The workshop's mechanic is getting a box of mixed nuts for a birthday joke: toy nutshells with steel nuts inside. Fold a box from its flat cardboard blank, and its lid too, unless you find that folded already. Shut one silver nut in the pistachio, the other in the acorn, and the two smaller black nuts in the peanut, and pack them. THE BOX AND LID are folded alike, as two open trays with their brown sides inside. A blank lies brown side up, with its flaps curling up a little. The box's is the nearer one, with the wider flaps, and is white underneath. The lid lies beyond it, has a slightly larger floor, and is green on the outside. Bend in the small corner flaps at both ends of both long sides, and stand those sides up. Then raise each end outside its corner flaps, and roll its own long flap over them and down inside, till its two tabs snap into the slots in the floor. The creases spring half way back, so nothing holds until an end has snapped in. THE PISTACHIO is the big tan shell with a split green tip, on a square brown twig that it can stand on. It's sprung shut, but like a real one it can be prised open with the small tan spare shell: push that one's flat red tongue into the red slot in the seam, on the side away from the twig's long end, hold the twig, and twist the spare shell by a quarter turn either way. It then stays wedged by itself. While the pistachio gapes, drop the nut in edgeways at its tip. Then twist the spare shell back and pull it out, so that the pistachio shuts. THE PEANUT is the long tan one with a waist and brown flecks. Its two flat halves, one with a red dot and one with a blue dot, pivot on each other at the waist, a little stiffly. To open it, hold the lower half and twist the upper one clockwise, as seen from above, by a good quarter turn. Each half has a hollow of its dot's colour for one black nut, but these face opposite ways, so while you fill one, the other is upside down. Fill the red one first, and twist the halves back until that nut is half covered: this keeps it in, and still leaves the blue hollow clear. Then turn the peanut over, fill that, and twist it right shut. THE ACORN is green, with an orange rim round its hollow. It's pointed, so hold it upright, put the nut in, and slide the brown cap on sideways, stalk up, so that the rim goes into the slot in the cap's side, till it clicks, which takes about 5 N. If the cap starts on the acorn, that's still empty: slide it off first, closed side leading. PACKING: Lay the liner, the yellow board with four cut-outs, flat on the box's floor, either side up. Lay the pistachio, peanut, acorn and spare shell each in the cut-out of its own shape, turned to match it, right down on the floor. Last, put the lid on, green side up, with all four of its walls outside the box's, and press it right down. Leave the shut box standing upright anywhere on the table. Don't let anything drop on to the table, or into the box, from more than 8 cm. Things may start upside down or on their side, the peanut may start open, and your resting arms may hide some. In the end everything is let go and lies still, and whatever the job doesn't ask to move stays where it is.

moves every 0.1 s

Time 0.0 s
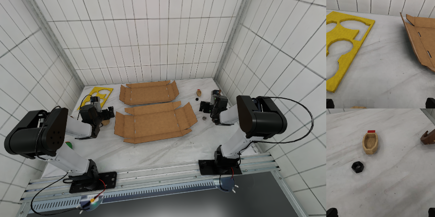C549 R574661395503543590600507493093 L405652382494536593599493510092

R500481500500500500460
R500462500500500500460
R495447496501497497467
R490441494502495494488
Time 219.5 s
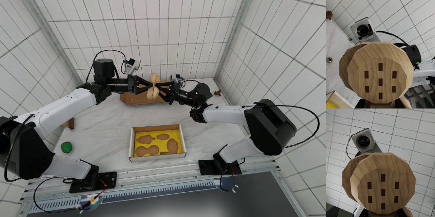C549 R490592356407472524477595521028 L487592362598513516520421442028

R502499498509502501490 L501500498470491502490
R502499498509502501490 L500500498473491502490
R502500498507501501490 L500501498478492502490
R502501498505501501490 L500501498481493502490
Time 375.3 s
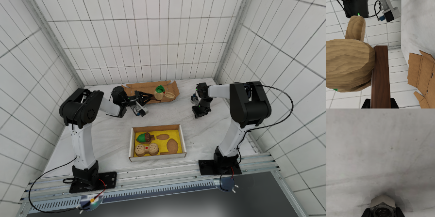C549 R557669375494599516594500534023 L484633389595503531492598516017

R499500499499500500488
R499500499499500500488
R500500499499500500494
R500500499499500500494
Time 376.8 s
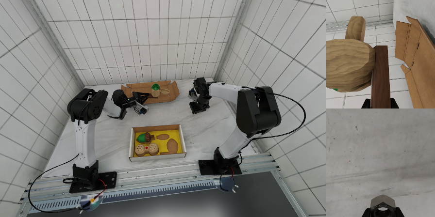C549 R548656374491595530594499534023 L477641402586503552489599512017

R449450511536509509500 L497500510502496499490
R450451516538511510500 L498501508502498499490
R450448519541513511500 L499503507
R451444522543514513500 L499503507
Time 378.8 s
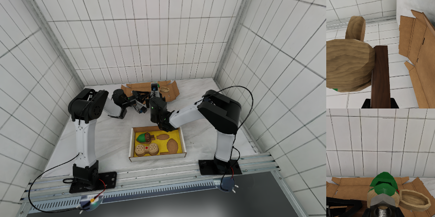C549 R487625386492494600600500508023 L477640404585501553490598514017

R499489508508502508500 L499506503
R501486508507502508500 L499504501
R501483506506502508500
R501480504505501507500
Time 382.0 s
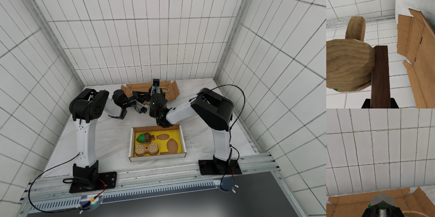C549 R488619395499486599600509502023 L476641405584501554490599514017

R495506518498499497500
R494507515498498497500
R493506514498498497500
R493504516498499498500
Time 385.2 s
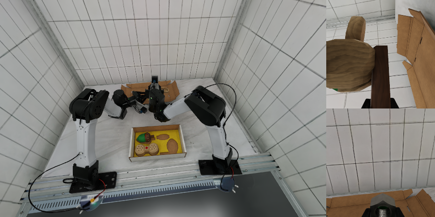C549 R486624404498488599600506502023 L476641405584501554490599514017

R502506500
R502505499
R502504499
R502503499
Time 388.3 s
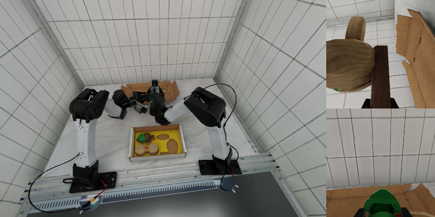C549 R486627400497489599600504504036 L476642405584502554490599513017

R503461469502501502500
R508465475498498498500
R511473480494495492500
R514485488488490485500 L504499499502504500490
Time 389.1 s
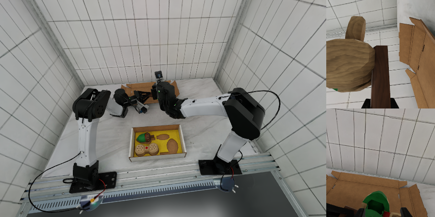C549 R494616392479509597597487522036 L480642405590500544492598518017

R511517493477477473500 L516504489506520502490
R511511493477475473500 L511502490505514502490
R511504491477474473500 L507501492503509502490
R512503489477473473500 L504502494502506501490
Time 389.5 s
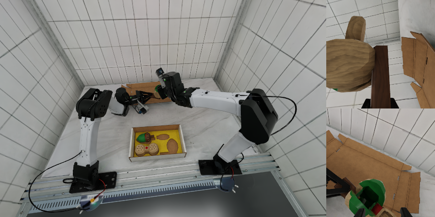C549 R500620393466537586585472546036 L482642403594499533494597523017

R513505486477473473500 L503503496501504501490
R514508484477472473500 L503502498501503501490
R515512484476472472500 L502502498
R516518484475472471500 L502503499
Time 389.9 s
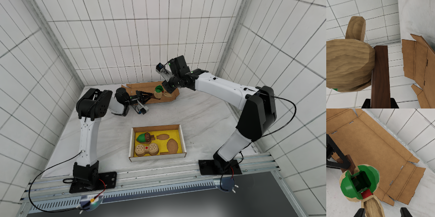C549 R506617394460561568565466568036 L482642402595498531494597523017

R518520482474473471500 L502503499
R519518480475473472500 L502503499
R520516479476474473500 L502502499
R516521480480478478500 L502502499
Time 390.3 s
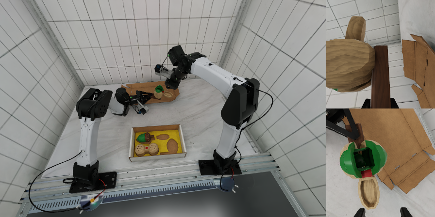C549 R511619395466582545539469586036 L482642402595498531494597523017

R512527482483483483500 L502502500
R509526484487487487500 L502503500
R505518490491490491500 L501503500
R503505494495493495500 L501503499
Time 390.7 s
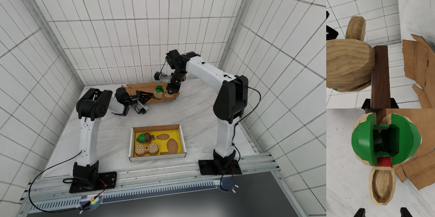C549 R513628393473591530526476594036 L482642402595498531494597524017

R502497495498495498500 L501503499
R502494495499497499500 L501503500
R502495495 L501503500
R502495495 L501503500
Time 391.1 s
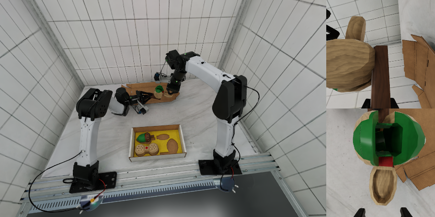C549 R513628393473592529524477594036 L483642402595498530494597524017

R502495495 L501503500
R502494495 L501503500
R502495495 L501503500
R502495495 L501503500
R501495495 L501503500
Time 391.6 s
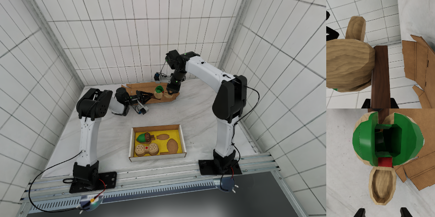C549 R513628393473592529524477594036 L483642402595499530494597525017

R501495495 L501502500
R502495495
R502495495
R502495495
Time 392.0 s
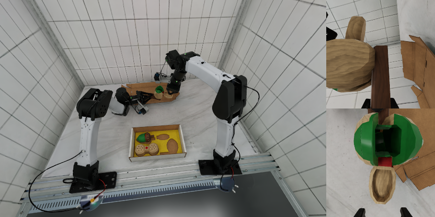C549 R513628393473592529524477594036 L483643402595499530493597524017

R501495495
R501495495
R501494496
R501494497
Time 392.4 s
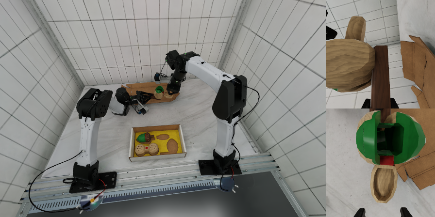C549 R514628392474592529524477595036 L483643402595499530493597524017

R500494497500498501520
R500494497500499501520
R500494498500499501511
R501494498
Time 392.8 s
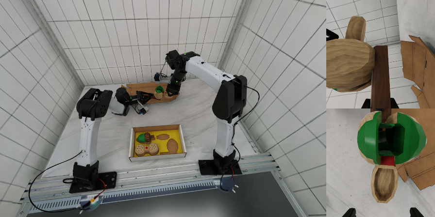C549 R513628392473592528523478595056 L483643402595499530493597524017

R501494498
R501494498
R500494498
R500494498
R500494498
R500494498
R500494498
R500494498
R501495498
R501497498
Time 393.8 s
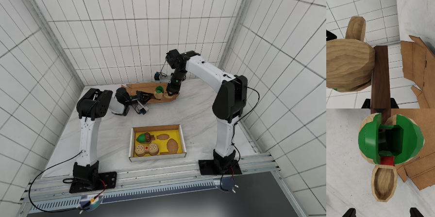C549 R513627392473592528523478595056 L483643402595499530493597524017

R501498498
R501498499
R501498499
R501498499
R501498499
R501498499
R501498499
R501498499
R500498499
R499508503502503503500
R497517506503506505500
R497520507503507506500
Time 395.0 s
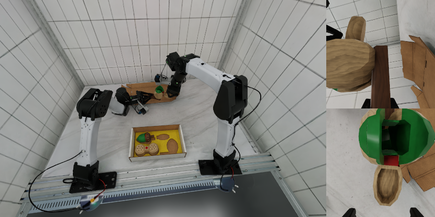C549 R514632391473592527524479595056 L483643402595499530493597524017

R495515510504507507500
R493508513506506507500
R493504512506505507500
R493502510505504506500
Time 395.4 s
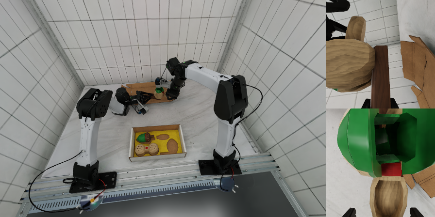C549 R513638393471591530529479593056 L483643402595499530493597524017

R494502508504504505500
R495502507504503504500
R496504505503502503500
R496505505502502502500
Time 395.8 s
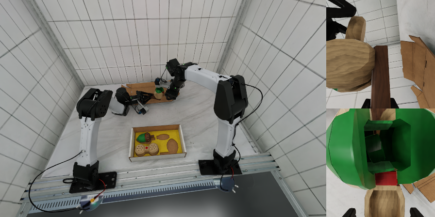C549 R512639395469590532531477592056 L483643402595499530493597524017

R496505505502502502500
R496504504
R497505502
R498505501
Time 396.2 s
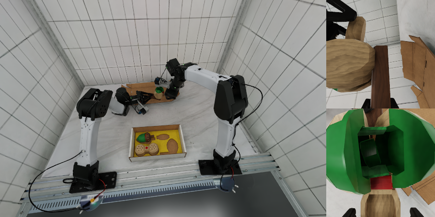C549 R511639396468589534532476592056 L483643402595499530493597524017

R499506500
R499505500
R499505500
R499504500
R498504500
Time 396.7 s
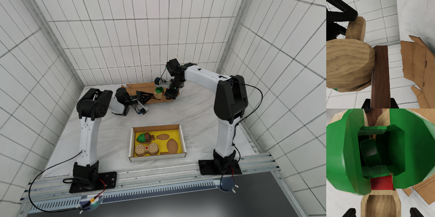C549 R511639396468589534532476592056 L483643402595499530493597524017

R499504500
R499504500
R499503500
R499503500
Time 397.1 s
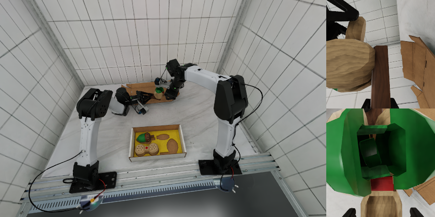C549 R511640396468589534532477592056 L483643402595499530493597524017

R499503500
R499502500
R499502500
R499502500
R499502500
R499502500
R499502500
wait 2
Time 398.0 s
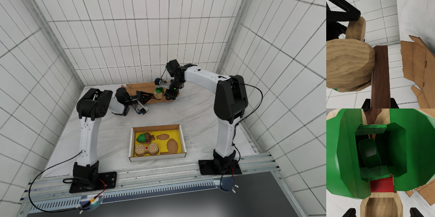C549 R511640396468589534533477591056 L483643402595499530493597524017

R500500500500500500492
R500500500500500500492
R500500500500500500484
R500500500500500500484
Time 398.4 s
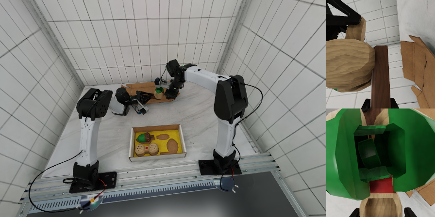C549 R511640396468588534533477591040 L483643402595499530493597524017

R500501500500500500484
R500500500500500500484
R500500500500500500484
R500500500500500500492
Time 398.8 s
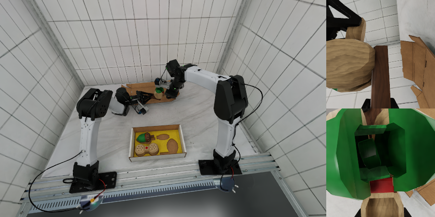C549 R511640396468588534533477591035 L483643402595499530493597524017

R500500500500500500492
R500500500500500500492
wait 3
R499502500499497497490 L499501496491499502490
R498504500499495494490 L498501493481498504490
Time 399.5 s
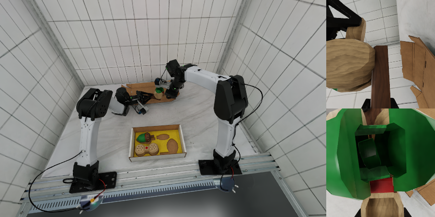C549 R511640396468589534533477592035 L483643402595501530493598521017

R498504501499494493490 L497502489472497506490
R498505502499494492490 L497502488468496507490
R498507500499495493490 L497503488466496508490
R499510498498496494490 L496506486465497508490
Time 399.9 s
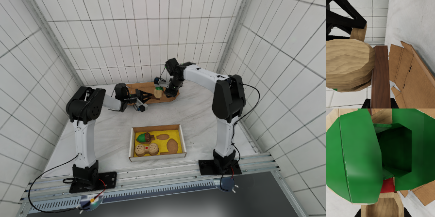C549 R511639398470589534530475592035 L482641400594515531487599493017

R499511495497497495490 L497506485464497508490
R499510495498497495490 L498505485464497508490
R500508495498497496490 L498503486464497508490
R499508494498497496490 L498503485463496509490
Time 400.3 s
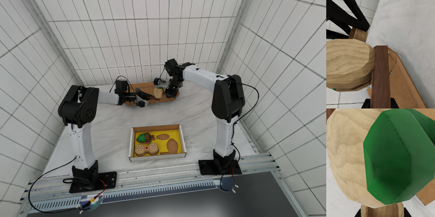C549 R511640398472589535530474592035 L481641398592530526481591462017

R498508493498497497490 L497502484462496509490
R497508492498497497490 L496502483462496509490
R496508491498497497490 L496501483462496509490
R496506490497497498490 L496499483462496509490
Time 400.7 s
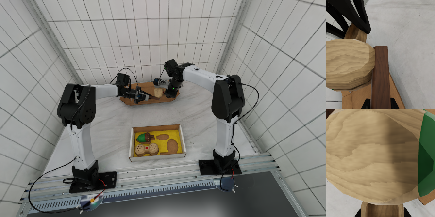C549 R511640398472589536530472591035 L481639397588544518477572434017

R497505490497497498490 L497498483462496508490
R499506488496497497490 L499499483462497507490
R501506487496497497490 L500500483462498506490
R501506486496497497490 L500500482462498506490
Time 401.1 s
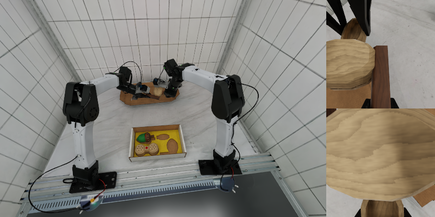C549 R510640399472588537530471591035 L481637396583555506476545414017

R502506486496497497490 L500502483470499504490
R503505485495497497490 L500503484478500502490
R507504485496497497490 L500504485485501500490
R511502486497497497490 L501504488490501498490
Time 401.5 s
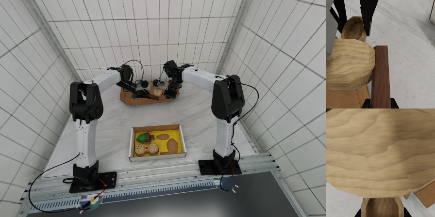C549 R510641397472589535529473592035 L480637395580559498476529407017

R516502487497498497490 L502504490493502498490
R518501489498498498490 L503503493495502497490
R522501489498498498490 L503503494495502497490
R524501489498498498490 L502503496496501497490
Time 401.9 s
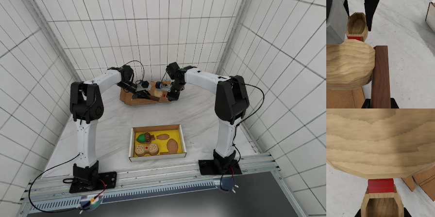C549 R515643394474591533528474593035 L481637393580560496475527407017

R522497491 L502503496496501497490
R520495493 L502504495496501497490
R516494494501497501490 L502504495496501497490
R512494496502497501490 L502504495496502497490
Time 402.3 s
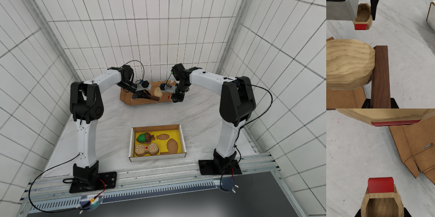C549 R521644392475591532528475593035 L481637394580559496476527407017

R506494498502497501490 L502504494496502497490
R502493500502497501490 L502504494495502497490
R500493500 L501504494495502497490
R500493500 L502504494496502497490
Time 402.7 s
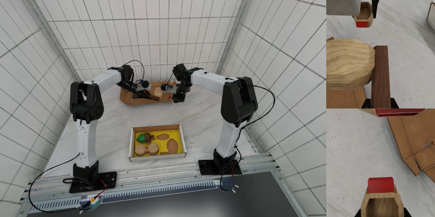C549 R522644392474591532527475593035 L481637394580559496476527407017

R501494500 L502504495496502497490
R501494500 L502504495496502497490
R501494500 L502504494495502497490
R501494500 L502504494496502497490
R501494500 L502504494496502497490
R501494500 L502504495496502497490
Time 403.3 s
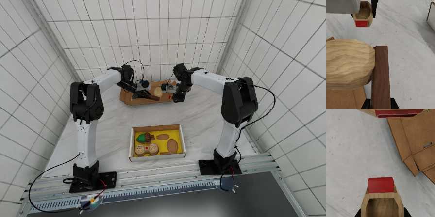C549 R522644392474591532526475593035 L481637394580559496476527407017

R501495500 L502504494495502497490
R500497499 L501504494495502497490
R500497499 L501504494496502497490
R500497499 L502504495496502497490
R500497499 L502504494496502497490
R500497499 L502504494496502497490
R500497500 L501505494495502497490
R500498500 L501505494495502497490
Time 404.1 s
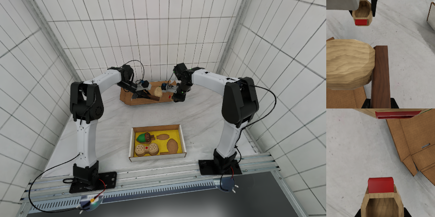C549 R522643392473591533526474593035 L481636394580559496476527407017

L502505494495502497490
L502504494496502497490
R506496493499499500490 L502504495496502497490
R511492486498499499490 L502504494496502497490
R506495472496497499490 L502505494495502497490
R498501461493495498490 L501505494495502497490
